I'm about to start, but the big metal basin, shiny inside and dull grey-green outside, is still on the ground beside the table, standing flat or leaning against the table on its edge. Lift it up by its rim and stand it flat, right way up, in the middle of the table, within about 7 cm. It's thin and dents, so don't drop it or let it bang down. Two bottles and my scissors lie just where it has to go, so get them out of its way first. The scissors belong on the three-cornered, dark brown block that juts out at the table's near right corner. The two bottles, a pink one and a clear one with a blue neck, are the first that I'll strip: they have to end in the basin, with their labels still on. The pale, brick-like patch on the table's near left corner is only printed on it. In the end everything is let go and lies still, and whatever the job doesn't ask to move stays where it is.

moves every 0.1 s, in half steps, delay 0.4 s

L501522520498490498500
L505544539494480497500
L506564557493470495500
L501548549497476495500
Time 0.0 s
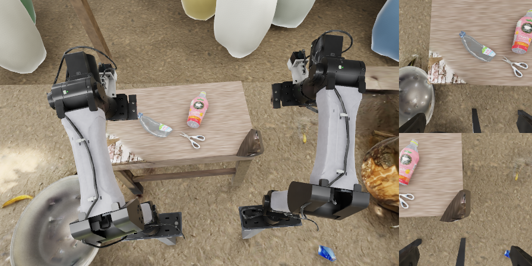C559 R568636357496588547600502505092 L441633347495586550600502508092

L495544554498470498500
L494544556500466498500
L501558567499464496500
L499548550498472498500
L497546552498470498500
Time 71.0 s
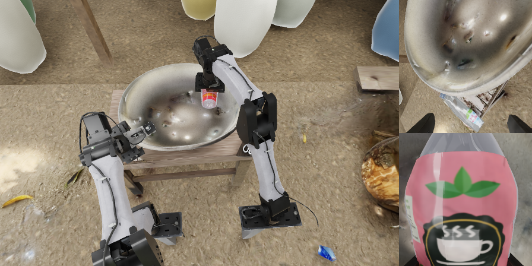C559 R509678404498595531600503497065 L443667343510577563551550430074

R474580496493498493500 L500522486492486473500
R475588494493498493500 L502526484492486471500
R476588497495498495500 L500532484490484468500
R474598498496498497500 L490538483490480466500
R480586497 L502538484490486468500
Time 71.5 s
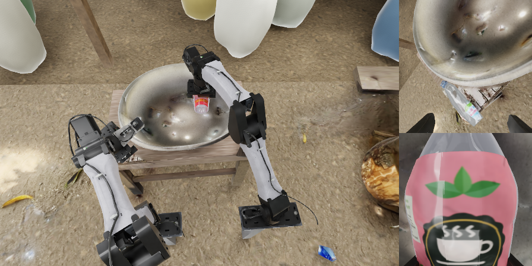C559 R500690404498596527600502501065 L434667344505575566566547442074

R482590496 L498538486492482467505
R484590496498498498500 L489540488495478465505
R486582496 L490540486495480465500
R491580495 L484544488495476463500
R493572493 L477546491498472459500
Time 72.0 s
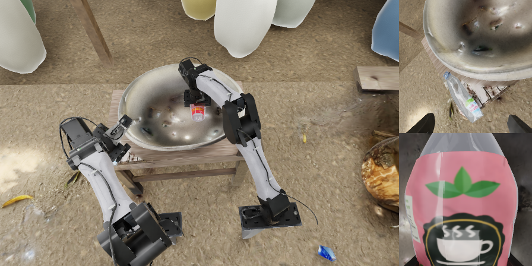C559 R497704404499597525600501503065 L428669345502573568577543452076

R495554491 L467554493498466455500
R495538489 L462558497500462454500
R497528490 L464560501502462454500
R498526486494500497500 L463560505504462456500
R500526484495500495500 L462564511504462456506
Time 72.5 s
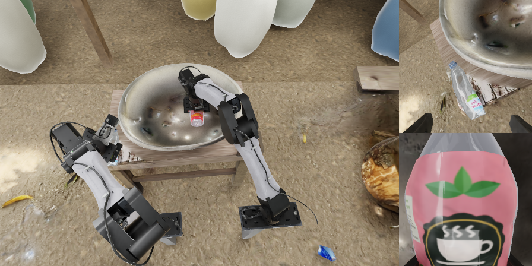C559 R496714405498597525600501503065 L416674345495572570590534471078

R500526482493500495500 L468566514504464458506
R502524484493500495500 L483558510503472462500
R502518488494500497500 L497556510500480468500
R505510491 L505552509500486474500
R505500495 L511556508497490475500
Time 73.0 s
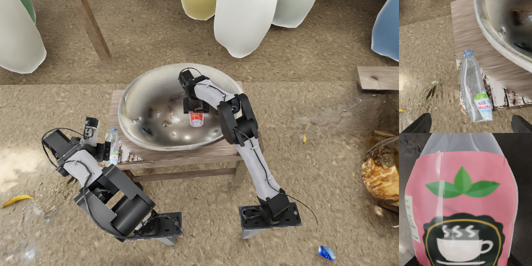C559 R495715405498597526600501504065 L402684348489570571598517498084

R502496498 L516554504495492477500
R500492502 L518550502493494479500
R500492502 L522546501493496481500
R500492502 L526546500493498481500
R500492502 L529548498491498481500
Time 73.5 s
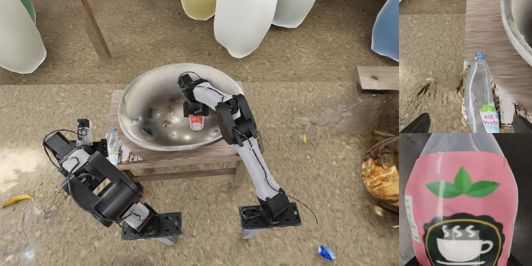C559 R495719403499597523600500504065 L397690352486568572599509511084

R500492502 L529550498491500481500
R500492502 L531550496489500480500
R499492504 L531544492489500480500
R499492504 L534538490488502482500
R499492504 L536536489488502482500
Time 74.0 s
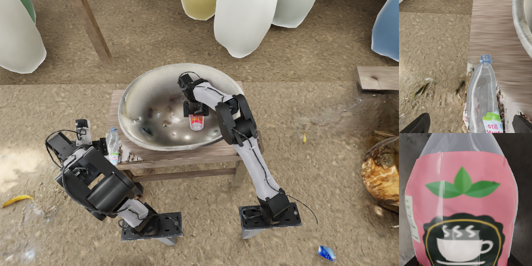C559 R495719403499597523600500504065 L395693355484566573599507515084

R499492504 L536536487488504482500
R499492504 L536536487488504482500
R499492504 L536536487488504482500
R499492504 L536536485488504482500
R499492504 L532530486490504484500
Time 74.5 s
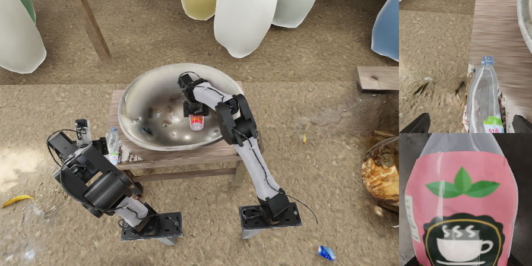C559 R495719403499597523600500504065 L394694355484566573598506517084

R497492504 L524522487492502487500
R497492504 L515512492495502491500
R497494504 L511506495497502494500
R500496502 L506502499
L504500501
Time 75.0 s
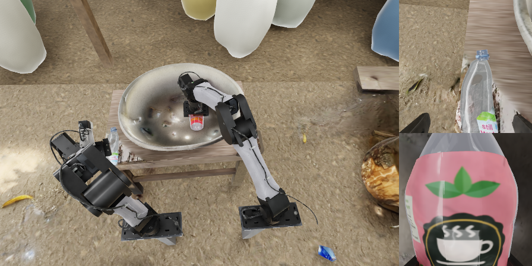C559 R495719403499597523600500504065 L397697354488570571599502516084

hold
L499496504
L497496504
L498496502
L498496502
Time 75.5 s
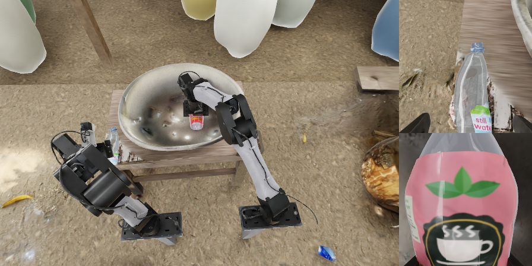C559 R495718404499597524600500504065 L399699353491572569599498515084

L498496502
L498496502
L498496502
L496496501
L496496501
L498496502
L498496502
R500498498500500500523 L498496502
R500498498500500500523 L498498502
R500498498500500500513 L498498502
L498498502
L498498502
L498498502
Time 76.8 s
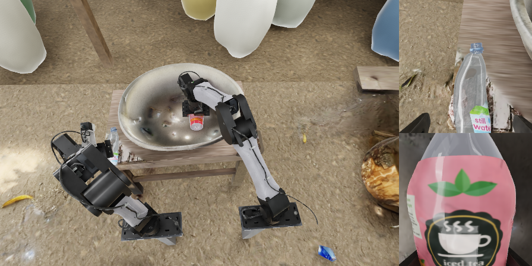C559 R495718404499597524600500504087 L399699353491572569599498515084

R503474494 L496520516
R503442490 L496542528502500502500
R504414486 L495562538
R501424492 L494548527
R504420488 L489544525501494504500
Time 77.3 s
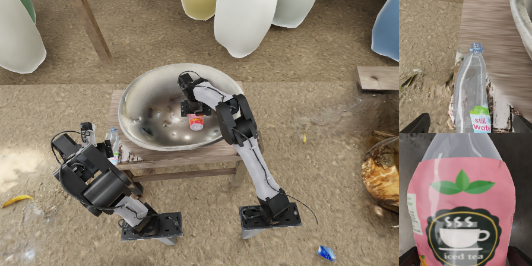C559 R495718403499597524600500504087 L399699354491571569599498515084

R509424481 L485544524503494506500
R516418472 L486558528501494504500
R511436477 L487548518499494504500
R514436472 L485540520499492504500
R519438464 L480536526501492506500
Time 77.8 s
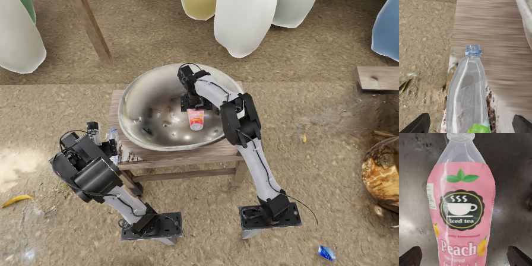C559 R496704401498597525600501504087 L399708361493570571599498511084

R524432457 L480546530501492506500
R519450462 L480534526501492506500
R524458455 L474518525503492508500
R530470446495500495500 L472506524505492509500
R536468432493502495500 L477514523503494506500
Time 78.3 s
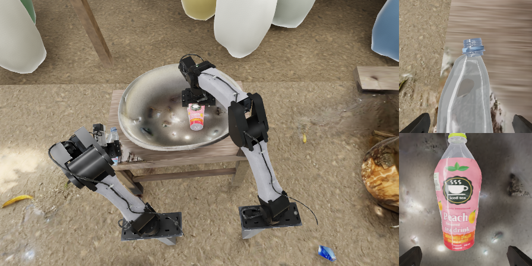C559 R499689396498597526600501504087 L401719364495572569599497511084

R525470453 L480514515501494504500
R525470451 L482508512499494504500
R528478443 L481500507499494504500
R536480430 L483498508499494504500
R523480453 L485502504499494504500
